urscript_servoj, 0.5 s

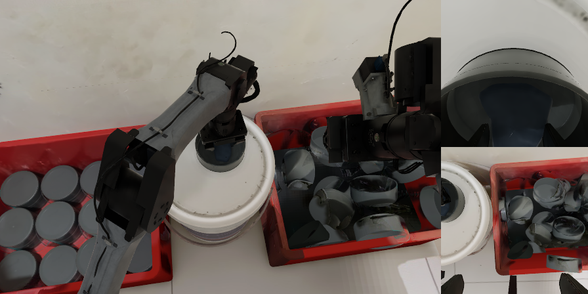R joints -1 77 86 -73 -3 -3, 300 -227 258, 44 4 -90, 6 -100 -2, 84. L joints -31 140 124 -75 1 -44, 403 -10 35, -3 0 -100, 23 -97 -1, 47. Camera 60 -4 718, 44 0 -90, -1 -100 0
servoj([-0.0182, 1.3393, 1.5016, -1.2726, -0.0513, -0.0607]) # right
rq_move(23) # right
servoj([-0.5339, 2.4506, 2.1696, -1.3177, 0.0113, -0.7668]) # left
rq_move(125) # left

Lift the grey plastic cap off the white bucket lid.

servoj([0.3551, 1.5608, 1.2689, -0.8674, 0.1464, 0.3270]) # right
rq_move(90) # right
servoj([-0.5057, 2.3906, 2.3177, -1.4959, 0.0100, -0.7107]) # left
rq_move(140) # left
